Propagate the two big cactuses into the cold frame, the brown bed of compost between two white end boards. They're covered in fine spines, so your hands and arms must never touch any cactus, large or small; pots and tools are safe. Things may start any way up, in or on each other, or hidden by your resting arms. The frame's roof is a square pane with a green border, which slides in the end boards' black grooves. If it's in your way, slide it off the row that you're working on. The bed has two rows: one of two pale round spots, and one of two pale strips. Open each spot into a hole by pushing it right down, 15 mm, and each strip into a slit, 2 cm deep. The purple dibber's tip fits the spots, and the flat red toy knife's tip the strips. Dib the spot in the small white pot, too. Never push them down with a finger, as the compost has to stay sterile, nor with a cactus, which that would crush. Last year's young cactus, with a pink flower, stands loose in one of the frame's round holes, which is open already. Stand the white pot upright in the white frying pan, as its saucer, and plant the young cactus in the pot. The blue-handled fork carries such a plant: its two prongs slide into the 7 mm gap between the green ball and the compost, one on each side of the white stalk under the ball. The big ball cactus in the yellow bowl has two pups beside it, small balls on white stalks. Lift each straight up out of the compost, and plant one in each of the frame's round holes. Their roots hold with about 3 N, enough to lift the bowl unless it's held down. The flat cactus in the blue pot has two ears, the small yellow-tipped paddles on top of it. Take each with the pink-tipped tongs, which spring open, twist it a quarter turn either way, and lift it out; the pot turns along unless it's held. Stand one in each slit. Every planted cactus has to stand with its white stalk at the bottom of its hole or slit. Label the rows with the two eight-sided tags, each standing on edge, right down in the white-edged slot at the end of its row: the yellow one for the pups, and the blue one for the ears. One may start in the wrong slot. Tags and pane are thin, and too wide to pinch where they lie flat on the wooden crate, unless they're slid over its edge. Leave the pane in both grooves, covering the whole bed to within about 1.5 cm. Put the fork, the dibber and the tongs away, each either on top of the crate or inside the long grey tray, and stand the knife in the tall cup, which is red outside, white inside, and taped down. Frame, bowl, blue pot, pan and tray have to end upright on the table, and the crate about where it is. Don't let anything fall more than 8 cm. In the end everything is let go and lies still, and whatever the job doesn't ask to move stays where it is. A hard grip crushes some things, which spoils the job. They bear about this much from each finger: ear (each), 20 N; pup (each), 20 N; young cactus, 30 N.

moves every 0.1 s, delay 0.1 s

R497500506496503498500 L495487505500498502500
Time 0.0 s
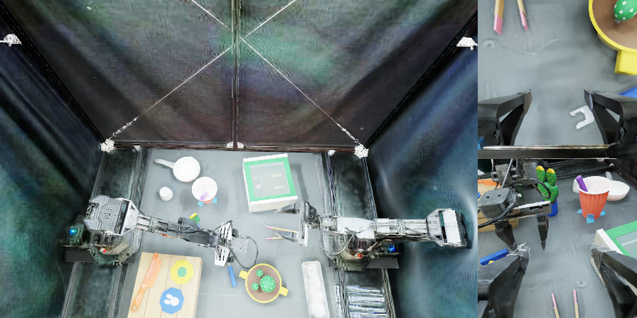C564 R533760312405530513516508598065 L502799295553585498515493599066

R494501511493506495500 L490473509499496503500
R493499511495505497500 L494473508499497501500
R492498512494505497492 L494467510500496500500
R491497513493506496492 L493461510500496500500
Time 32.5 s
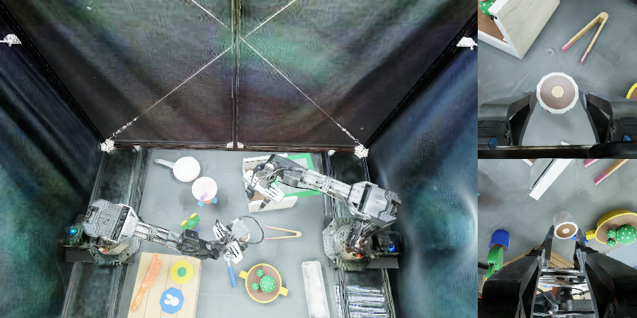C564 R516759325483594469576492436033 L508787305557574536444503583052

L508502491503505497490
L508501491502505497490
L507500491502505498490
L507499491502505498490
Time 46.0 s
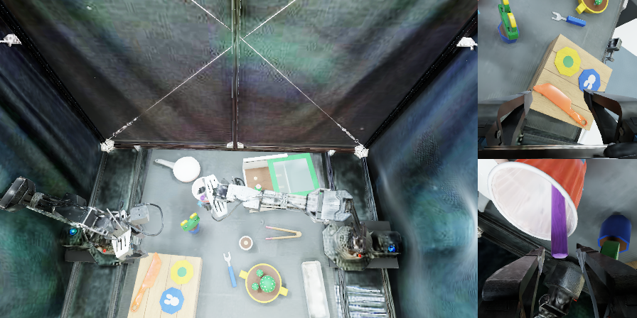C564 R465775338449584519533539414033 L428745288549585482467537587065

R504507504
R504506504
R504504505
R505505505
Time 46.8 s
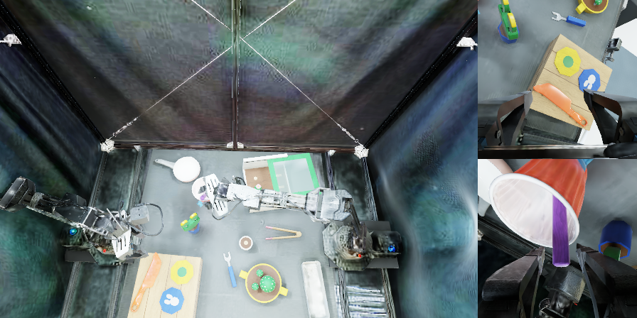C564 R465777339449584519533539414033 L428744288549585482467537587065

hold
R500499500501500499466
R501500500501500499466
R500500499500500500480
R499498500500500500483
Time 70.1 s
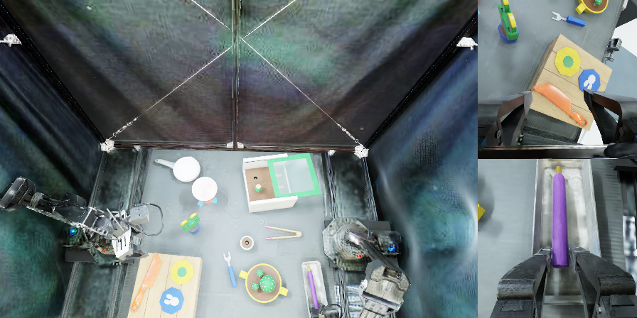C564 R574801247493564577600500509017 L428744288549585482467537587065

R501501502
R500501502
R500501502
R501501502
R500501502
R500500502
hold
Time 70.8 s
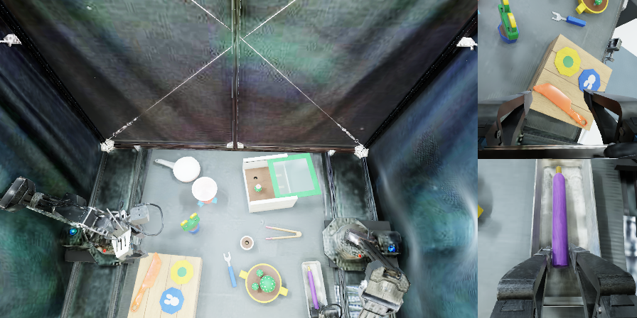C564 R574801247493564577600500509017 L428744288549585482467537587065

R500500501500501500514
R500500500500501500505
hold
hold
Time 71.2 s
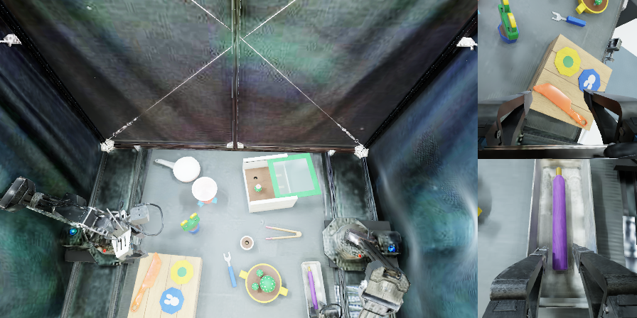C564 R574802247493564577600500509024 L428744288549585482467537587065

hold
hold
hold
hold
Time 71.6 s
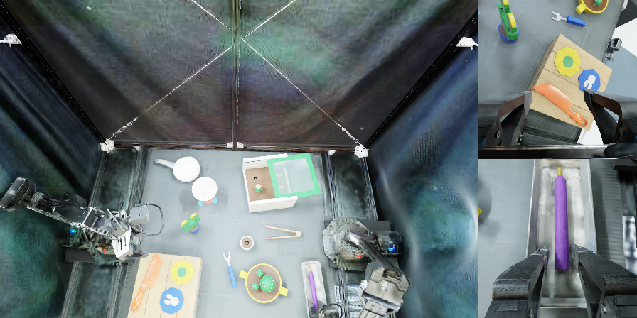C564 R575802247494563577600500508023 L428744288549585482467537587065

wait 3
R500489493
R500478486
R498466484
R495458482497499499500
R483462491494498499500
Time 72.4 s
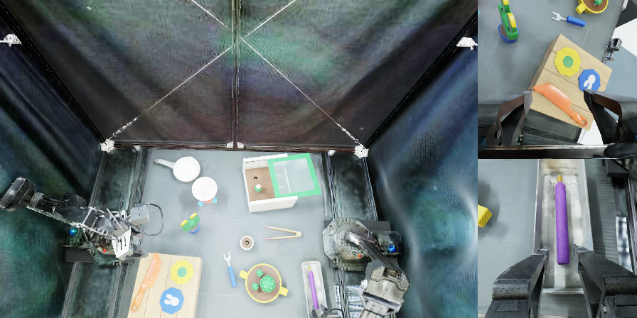C564 R574795244495562578600499507023 L428744288549585482467537587065

R472471500493497499500
R464476507493498499500
R460479509492499499500
R459481509492498499500
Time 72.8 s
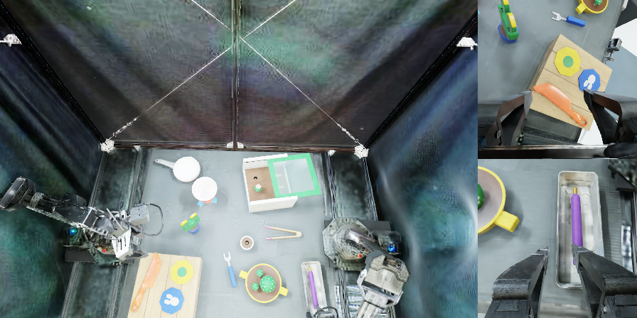C564 R565786244495567574599497510023 L428744288549585482467537587065

R459483509491498500500
R472487505493498501500
R473486506494498500500
R468484506493497500500
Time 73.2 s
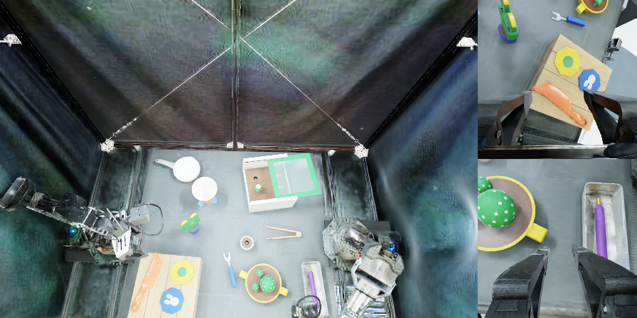C564 R554782248495572569599496511023 L428744288549585482467537587065

R462481510492497501500
R471485508494499501500
R472485508493498501500
R469484507492496501500
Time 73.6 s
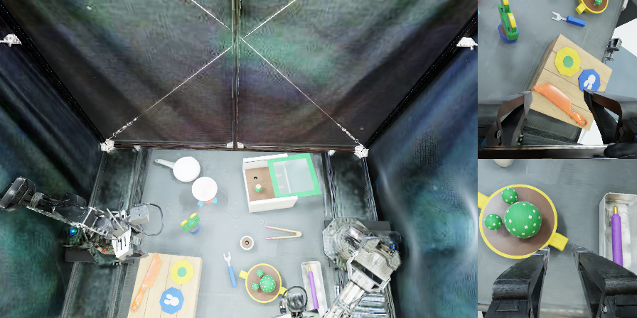C564 R544778251495576565599495513023 L428744288549585482467537587065

R461482512491497502500
R471485509494498502500
R471488511494498502500
R467489511493496502500
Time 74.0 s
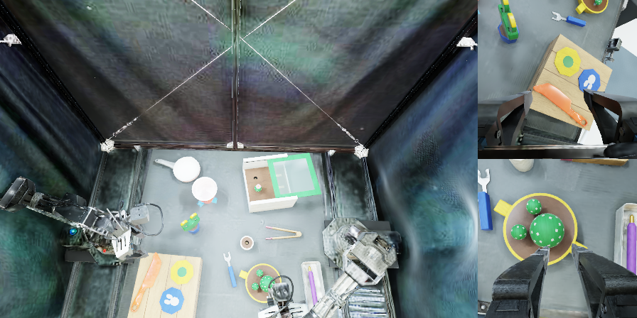C564 R534775255495580559599495516023 L428744288549585482467537587065

R460489515492497502500
R470491512494498502500
R471497512495498502500
R468503511494496501500
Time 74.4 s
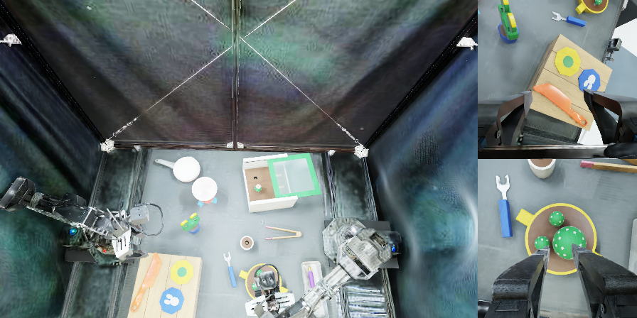C564 R524773260493584553598496518023 L428744288549585482467537587065

R463507515493496501500
R472503514495499501500
R473508511495498501500
R471513510494496501500
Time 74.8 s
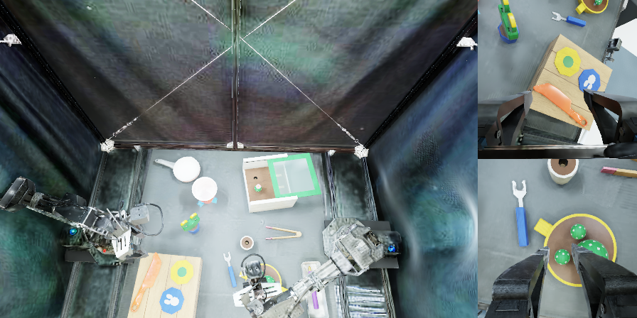C564 R514776265493587548598496521023 L428744288549585482467537587065

R466518513493496501500
R475511512495498501500
R476512510496498502500
R477515507495497502500
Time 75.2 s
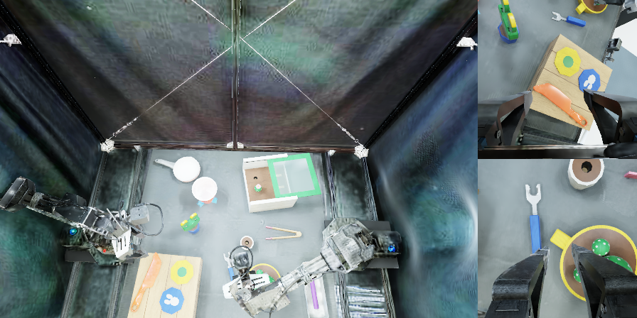C564 R506782270493590543597497523023 L428744288549585482467537587065

R477517506495496501500
R478514509496497501500
R482507506496498502500
R487507502497498502500
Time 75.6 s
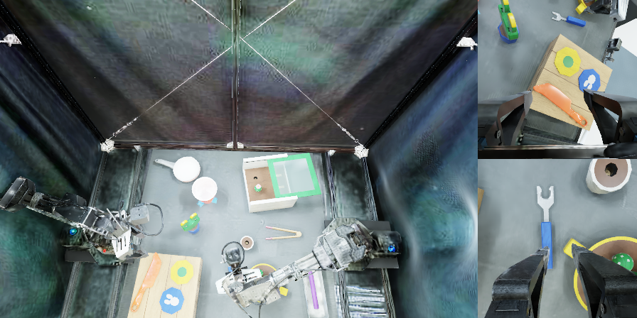C564 R500788272492592539597498526023 L428744288549585482467537587065

R489506500498498502500
R491505499498498502500
R491505501498498502500
R491504501498498502500
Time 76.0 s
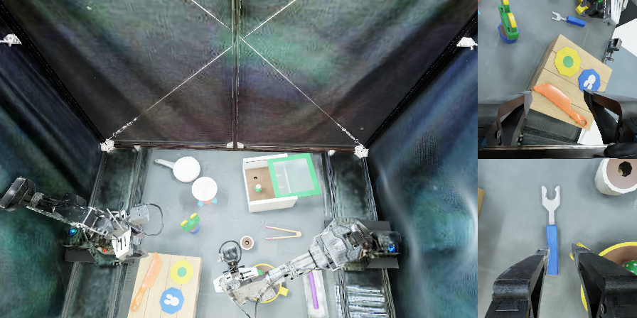C564 R498792273492593537596498527023 L428744288549585482467537587065

R493505501
R493505501
R494503500
R495501500
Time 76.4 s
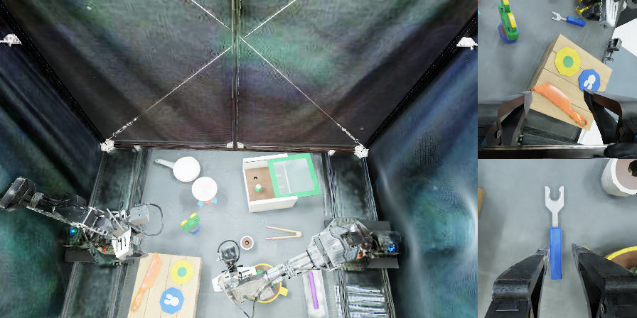C564 R497794273491593536596499527023 L428744288549585482467537587065

R495497500
R495497501
R495496501
R495496500
R496496500
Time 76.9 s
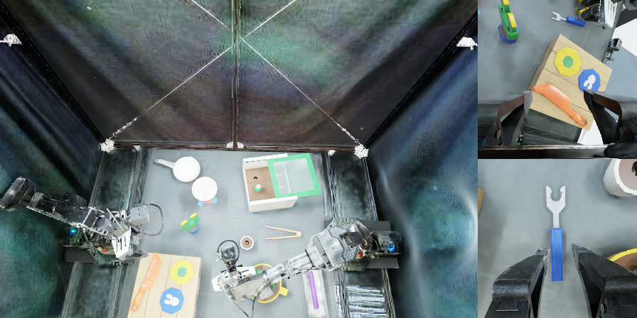C564 R497795273491593536596499527023 L428744288549585482467537587065

R497496500
R498497501
R499497500
R499497499
R499498500
R499497499
R499497499
R499498499
hold
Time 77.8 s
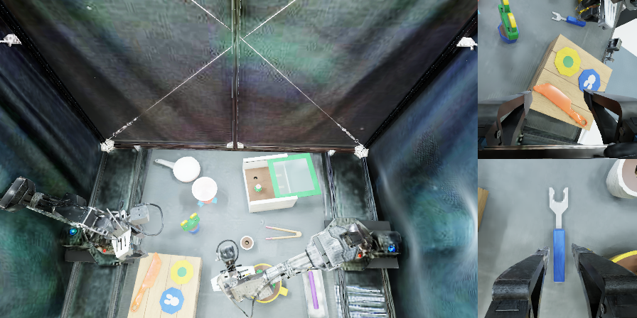C564 R496795273490593535596500528023 L428744288549585482467537587065

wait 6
R500508502
R499515503
R500520504
R503523506
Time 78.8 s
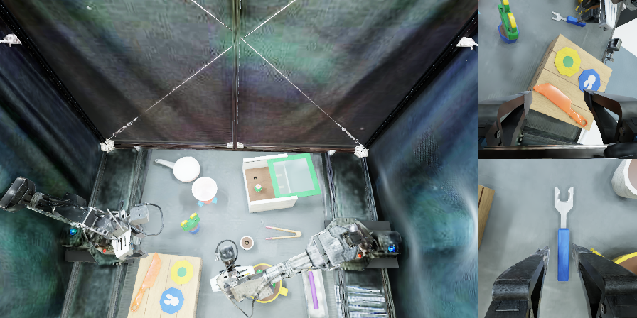C564 R494795273488593534596502529023 L428744288549585482467537587065

R504524506501501497500
R505521505501501497500
R505521505501501497500
R505520504501502497500
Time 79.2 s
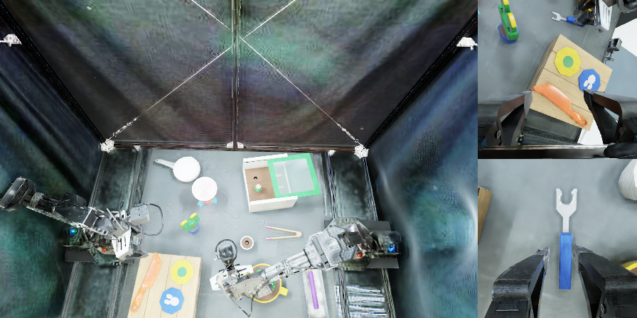C564 R494798274487593534596503529023 L428744288549585482467537587065

R505521505501502497500
R505520506501502497500
R506520506501501497500
R506517505501501497500
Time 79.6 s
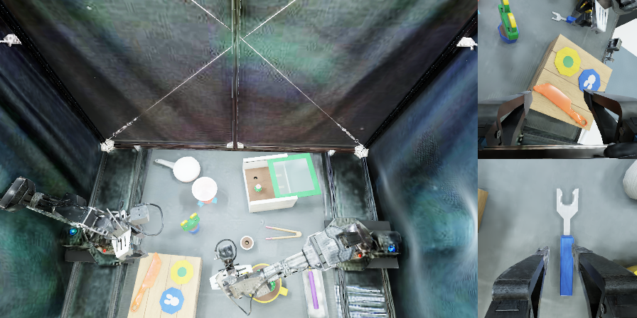C564 R493801274487593533596503529023 L428744288549585482467537587065

R506516504501501497500
R506515505501501497500
R507516505501502496500
R507516504501501496500
R507515504501501497500
R507515504501501497500
R507515504501502497500
R508515504501502496500
R507515504501501496500
R508515504501501496500
R508516504501501496500
R507515505501502496500
R507515504501501496500
R507515504501501496500
R508510504501501497500
R508506504501502497500
R508501503501501496500
R508497503501501497500
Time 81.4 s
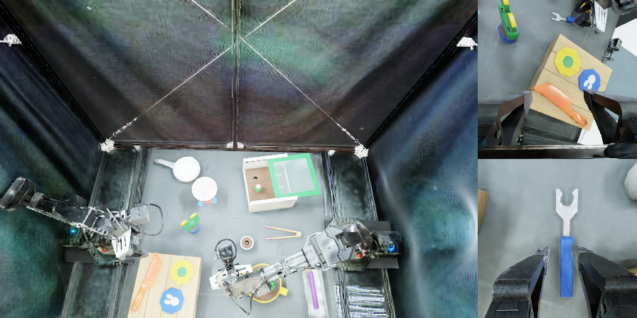C564 R493801275487593534596503529022 L428744288549585482467537587065

R505497503
R503498502
R503501501
R503503502
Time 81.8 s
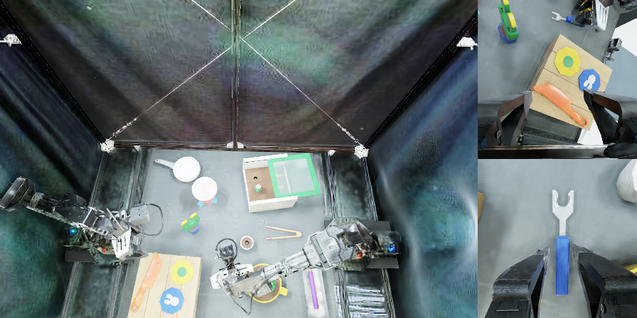C564 R494800275489593534596501528022 L428744288549585482467537587065

R503503501
R503503501
R503503502
R502503501
R502502501
R501502501
R502502500
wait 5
R500503500500501499506
R499505501500501500506
R498508501
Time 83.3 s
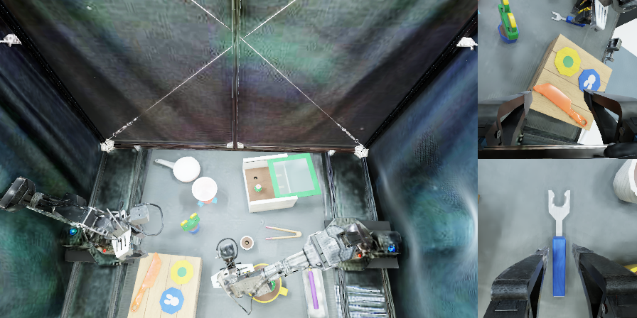C564 R495800276490593534596500528025 L428744288549585482467537587065

R499511501
R500511501
R499512501
R500513501
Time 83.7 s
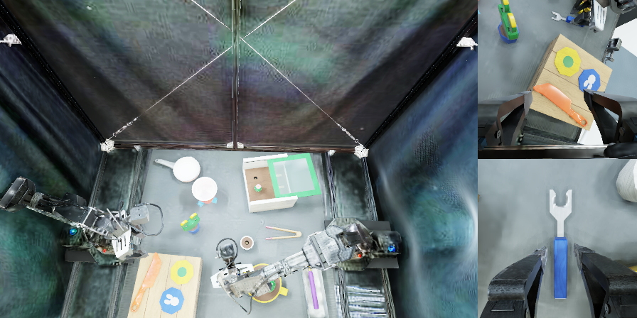C564 R495802276489593534596501528027 L428744288549585482467537587065

R500513502
R500510502
R500507501
R500506501
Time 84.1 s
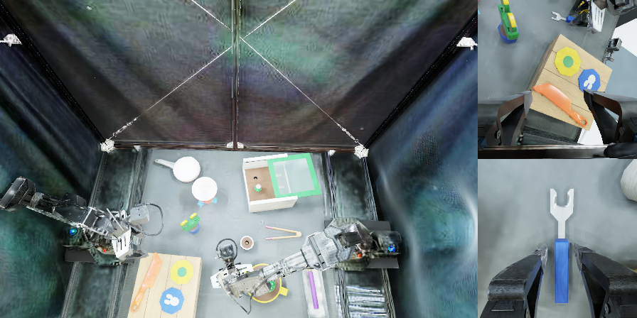C564 R495804276489593534596501528027 L428744288549585482467537587065

R501507502
R500506502
R500506501
R500504501
R500502501
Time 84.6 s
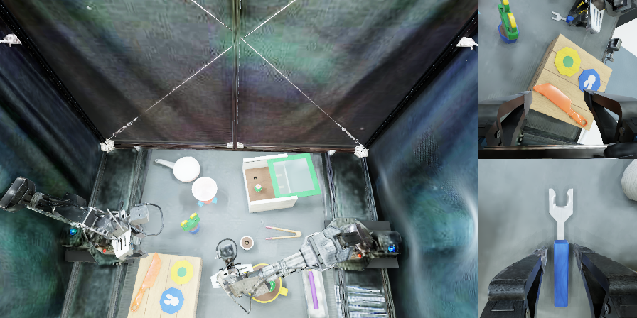C564 R495805276490593534596500527027 L428744288549585482467537587065

hold
hold
R500501500500501499472
R500500499500501500472
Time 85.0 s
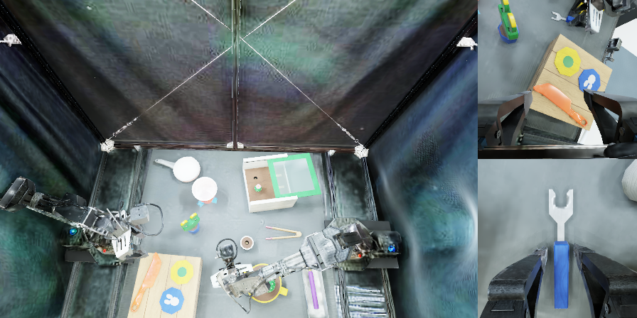C564 R495805276490593535596500527021 L428744288549585482467537587065

R499500499500500500485
R499499499500500500485
R499499499500500500485
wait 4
R499499498
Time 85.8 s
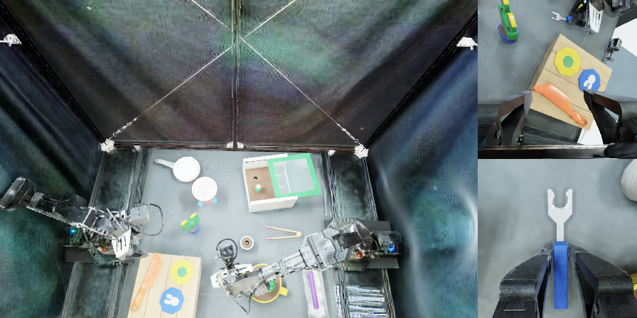C564 R495805276491593535596500527015 L428744288549585482467537587065

hold
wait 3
R500486500
R500472500
R499458503499501501490
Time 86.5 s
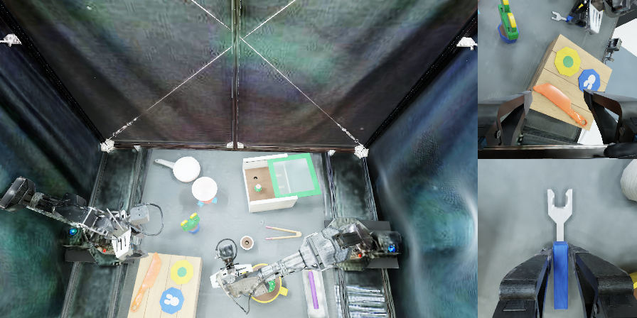C564 R495805276491593535596499526015 L428744288549585482467537587065

R498448504499503502490
R496456518498509503490
R495467531498515503490
R495478533498515503490
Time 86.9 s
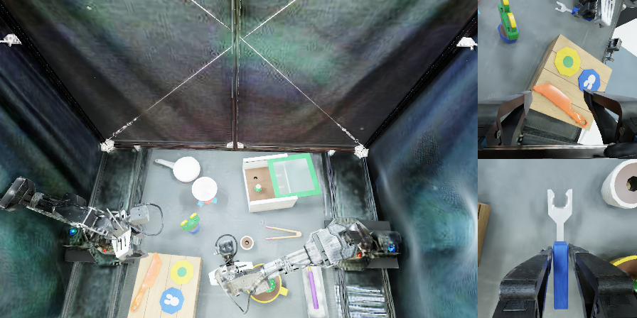C564 R495792279493594535598499521015 L428744288549585482467538587065

R496482537498516504490
R497484537498517504490
R498485531499515503490
R499484535499516503490
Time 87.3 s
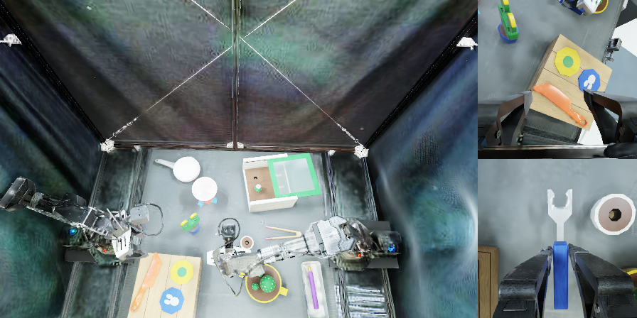C564 R493788291498594534600501502015 L428744288549585482467538587065

R499483537499517504490
R500484533499516504490
R500484535499516504490
R500484537498517504490
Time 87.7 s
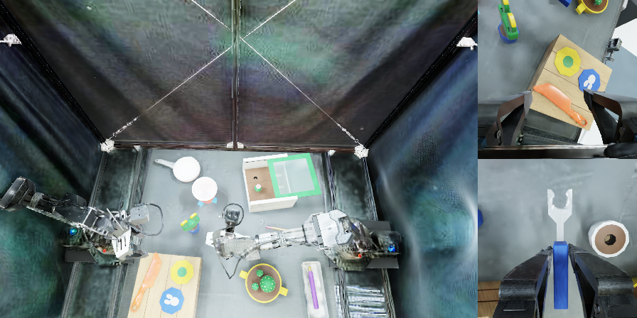C564 R493786303503594533598503483015 L428744288549585482467538587065

R499485533498515504490
R499487536499516504490
R499489538499518504490
R499491533499515504490
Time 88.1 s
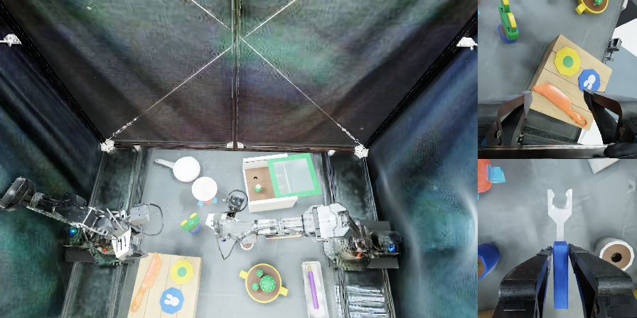C564 R493782315506595531593505464015 L428744288549585482467538587065

R501498536499517502490
R502504537499519501490
R502505529499515500490
R505510528499516499490
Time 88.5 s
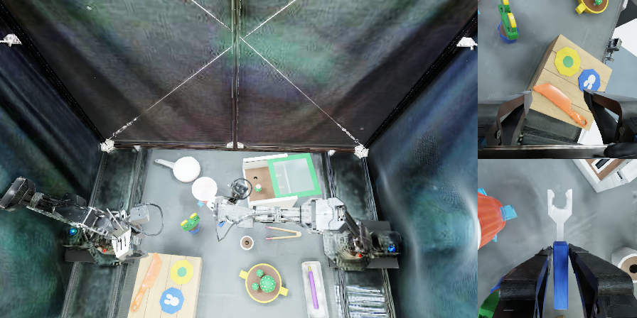C564 R493782328510596528584507446015 L428744288549585482467537587065

R509513527499520498490
R507511518499514498490
R511510518499514498490
R512511514498515498490
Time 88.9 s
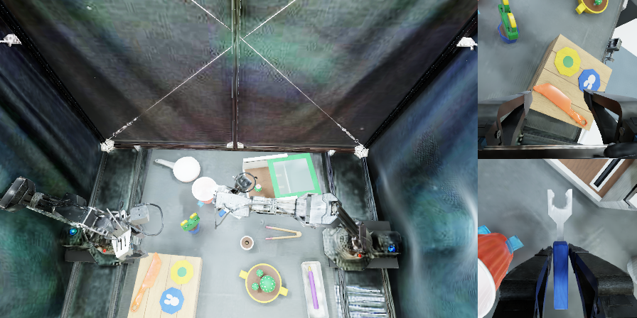C564 R496786336517596524572505431015 L428744288549585482467537587065

R513511512498514497490
R514511511498511497490
R512510509499509498490
R511510506499507498490
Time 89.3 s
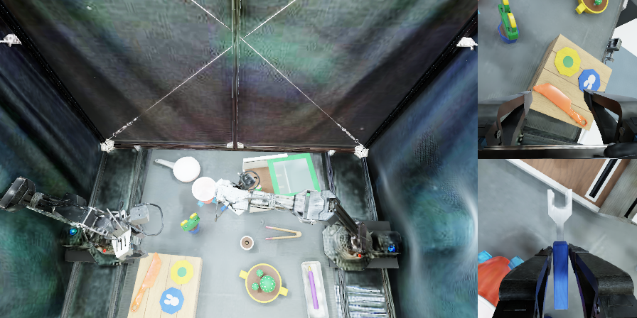C564 R499789340522596520561502421015 L428744288549585482467537587065

R511510504499505498490
R509508504499505498490
R509507504500503498490
R509508504
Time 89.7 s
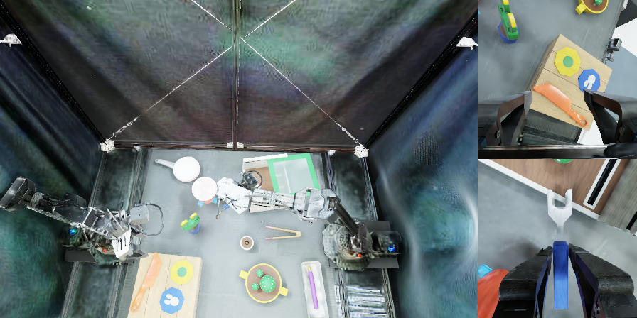C564 R501791342524596518557501418015 L428744288549585482467537587065

R509509504
R507507503
R506504502
R505501502
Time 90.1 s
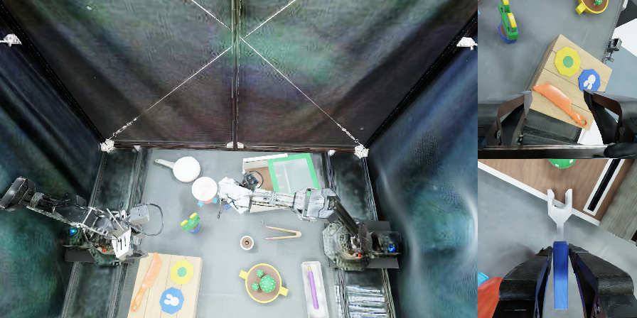C564 R503793342525595517556500417015 L428744288549585482467537587065

R504500502
R504500502
R504500502
R503499502
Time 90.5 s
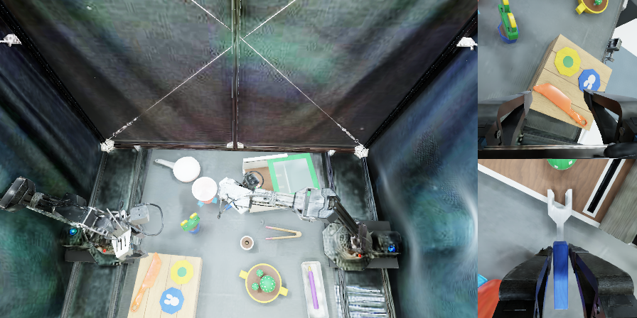C564 R503794342525595517556500417015 L428744288549585482467537587065

R501498501
hold
R500497500
R500497500
R500498500
hold
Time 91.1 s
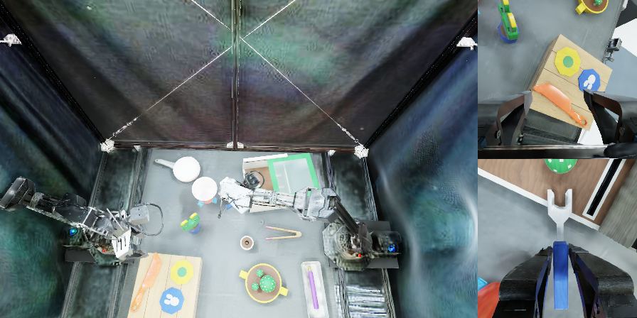C564 R504794343526595517556500417015 L428744288549585482467537587065

hold
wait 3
R502500501
R504501502
R505502504
